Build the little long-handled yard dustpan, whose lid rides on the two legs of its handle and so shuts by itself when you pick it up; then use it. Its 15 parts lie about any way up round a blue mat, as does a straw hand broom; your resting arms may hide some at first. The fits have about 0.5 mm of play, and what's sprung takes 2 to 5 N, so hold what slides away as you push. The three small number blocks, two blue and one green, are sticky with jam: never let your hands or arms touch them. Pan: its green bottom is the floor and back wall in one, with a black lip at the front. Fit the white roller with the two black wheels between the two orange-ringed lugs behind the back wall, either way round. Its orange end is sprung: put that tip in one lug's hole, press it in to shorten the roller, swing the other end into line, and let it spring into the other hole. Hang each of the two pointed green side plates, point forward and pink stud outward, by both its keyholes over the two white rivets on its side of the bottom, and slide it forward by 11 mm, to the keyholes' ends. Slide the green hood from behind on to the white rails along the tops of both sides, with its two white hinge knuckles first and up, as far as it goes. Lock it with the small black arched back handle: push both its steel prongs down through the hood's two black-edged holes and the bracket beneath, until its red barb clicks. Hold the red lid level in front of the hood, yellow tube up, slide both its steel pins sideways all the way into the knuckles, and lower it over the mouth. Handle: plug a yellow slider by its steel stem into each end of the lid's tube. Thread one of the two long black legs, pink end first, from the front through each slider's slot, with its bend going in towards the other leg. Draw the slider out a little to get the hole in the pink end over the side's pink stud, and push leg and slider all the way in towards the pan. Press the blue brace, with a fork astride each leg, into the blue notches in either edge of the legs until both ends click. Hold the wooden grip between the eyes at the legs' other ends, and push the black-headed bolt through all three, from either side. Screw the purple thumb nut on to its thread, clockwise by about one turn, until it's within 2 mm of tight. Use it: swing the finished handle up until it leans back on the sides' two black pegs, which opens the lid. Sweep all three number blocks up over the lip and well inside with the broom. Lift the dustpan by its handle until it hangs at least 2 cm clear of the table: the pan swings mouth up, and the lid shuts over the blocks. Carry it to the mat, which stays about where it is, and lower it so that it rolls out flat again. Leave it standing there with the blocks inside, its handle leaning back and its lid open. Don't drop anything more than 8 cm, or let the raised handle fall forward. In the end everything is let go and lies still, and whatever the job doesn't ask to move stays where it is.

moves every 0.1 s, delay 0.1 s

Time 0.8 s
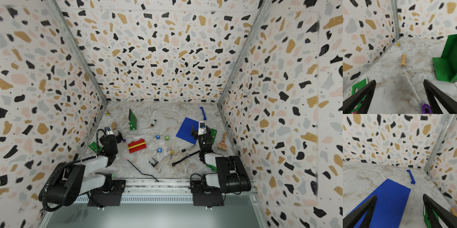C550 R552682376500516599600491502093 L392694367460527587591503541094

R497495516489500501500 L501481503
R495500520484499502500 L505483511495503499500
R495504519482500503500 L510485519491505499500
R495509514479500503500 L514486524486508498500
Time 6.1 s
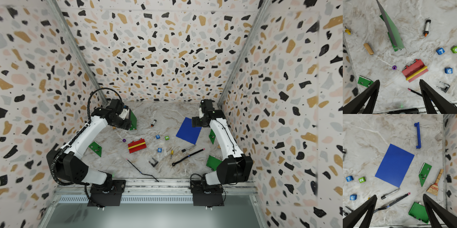C550 R549667368499590543600502498093 L426676367507591541597503478079

L531517489495524509500
L530519487495524509500
L529520486494524510500
L527520484495524510500
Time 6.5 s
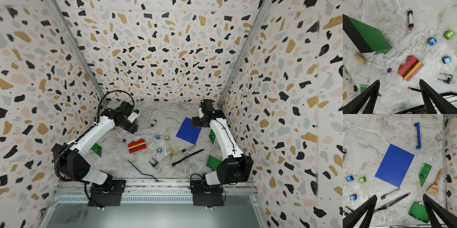C550 R549666368499590543600502498093 L437680365511593535588507454079

L526521483495524510500
L525520481495524510500
L524522479495524511500
L523523478494524511500
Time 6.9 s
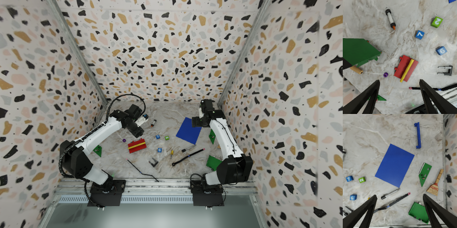C550 R549666368499590543600502498093 L448684361513595530573511433079

L522523476494525511500
L520523475494524512500
L519523474495525512500
L518523473495525512500
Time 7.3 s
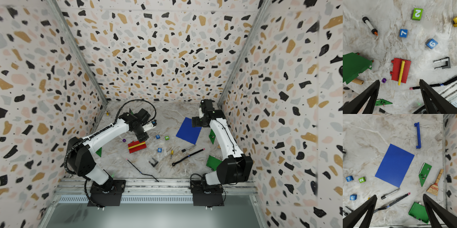C550 R549666368499590543600502498093 L458688356513596523553513416079

L517523472495524511500
L515523471495524512500
L513524470495524512500
L512524469495525512500
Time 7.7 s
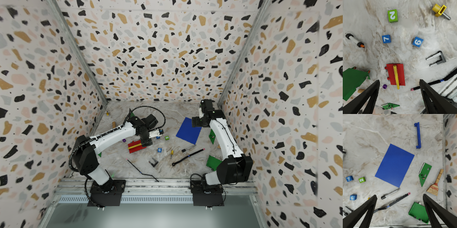C550 R549666368499590543600502498093 L466693350511598518529514405079

L510523469495524512500
L509523469496525512500
L508523468496525512500
L507523467496525513500
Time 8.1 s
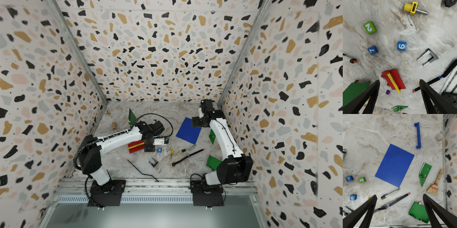C550 R549666368499590543600502498093 L473697343508599513506513401079

L506522467496525513500
L504522467496525513500
L502521467496524513500
L498520467496523513500
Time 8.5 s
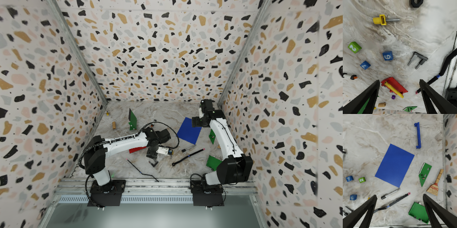C550 R549666368499590543600502498093 L480702333503600509477510403079

L495519470497521513500
L492517474497518512500
L490515478498515511500
L489514481498512511500
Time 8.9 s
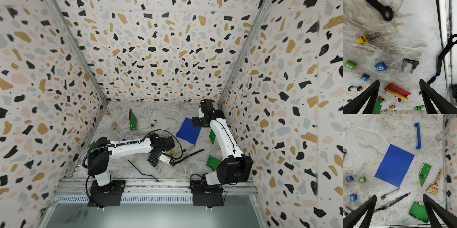C550 R549666368499590543600502498093 L484705326500600508458507409079

L488514482498510510500
L488513484498509510500
L487511487498507509500
L486511487498507509500
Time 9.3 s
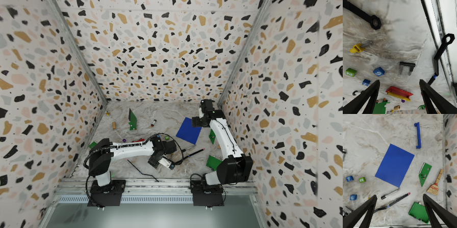C550 R549666368499590543600502498093 L485707322497600507448504415079

L487511486498507509500
L487511485498507509500
L486511487499506509500
L485510490499504509500
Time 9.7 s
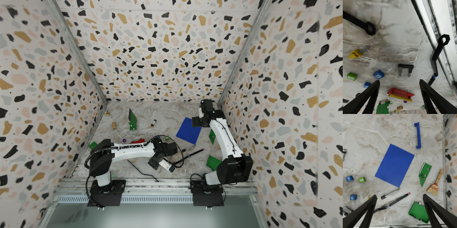C550 R549666368499590543600502498093 L486707320496600507443503418079

L484509492499502508500
L484509493499501508500
L484508493499501508500
L484509493499501508500
L484509493499501508500
L484508493499501508500
L484508493499501508500
L484508492499501508500
L485508493499501507500
L485508493499501507500
L485508493499501507500
L485508493499501507500
L485508493499501507500
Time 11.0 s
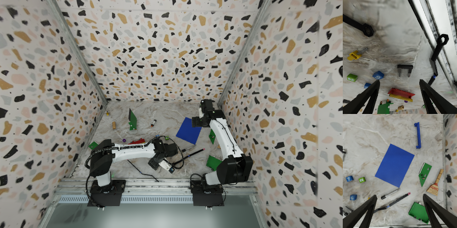C550 R549666368499590543600502498093 L486708320495600507442503419079

L487507493499501506500
L492504495499501504500
L495502498
L497501499
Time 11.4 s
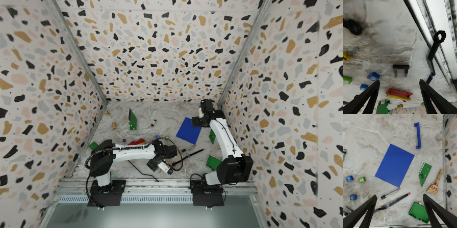C550 R549666368499590543600502498093 L483710318491599506441500419079

L497501499
L497501499
L497501499
L497501499
L498501499
L498501500
hold
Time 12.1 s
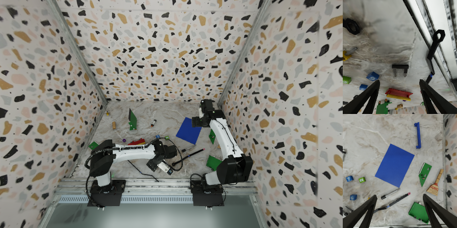C550 R549666368499590543600502498093 L483710318491599506441499420079

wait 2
L498506501
L497512501500500501500
L497516502501501501500
L500517504
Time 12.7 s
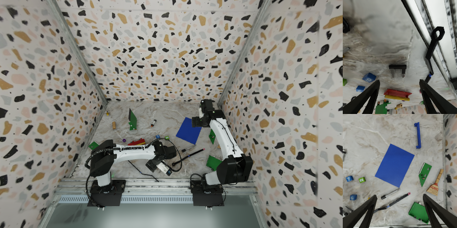C550 R549666368499590543600502498093 L481711318488599505440497420079

L502517506
L504515506
L505513505
L505508505
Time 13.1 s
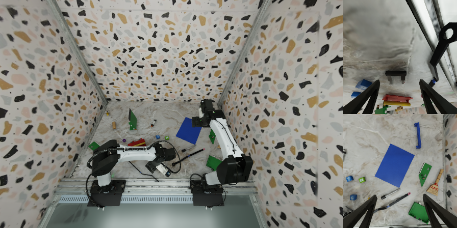C550 R549666368499590543600502498093 L480717318487599506439497421079

L505507505
L504507505
L502509505
L502510505
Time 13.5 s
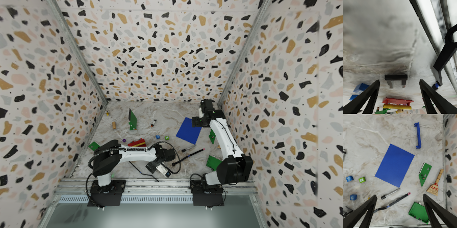C550 R549666368499590543600502498093 L480720318487599506439497421079

L502509506
L503505506
L503502505
L503501505
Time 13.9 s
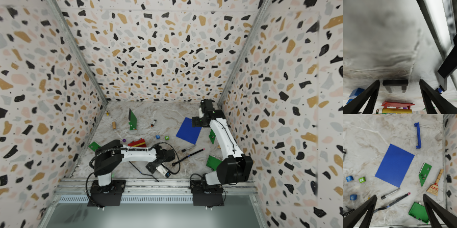C550 R549666368499590543600502498093 L480722318487599506439497421079

L503500504
L503500504
L503501504
L502501504
L503500505
L503500504
L502501504
L502501504
L502501504
L503501504
L503501504
L503501504
L503501504
L503500504
L502500504
L501500503
hold
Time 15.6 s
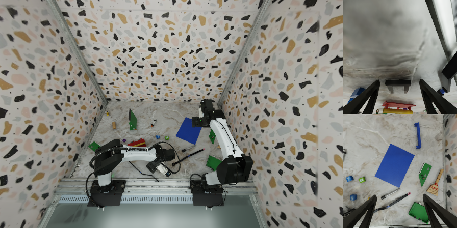C550 R549666368499590543600502498093 L480722319489599507439499421079

hold
hold
L500500500500500501460
L500500499500500501460
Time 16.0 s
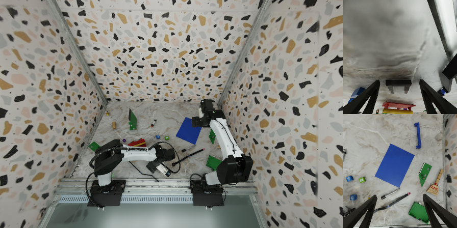C550 R549666368499590543600502498093 L480722319489599507439499421069

L500500499499500501460
L500500499499500500460
L500500499499500500460
L501500499500500500460
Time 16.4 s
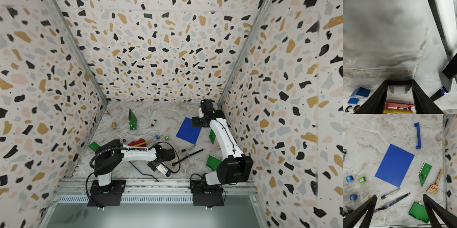C550 R549666368499590543600502498093 L480722319488599507439499421047

L500492499
L500485499
L501478500
L503471500
L497470507500499498490
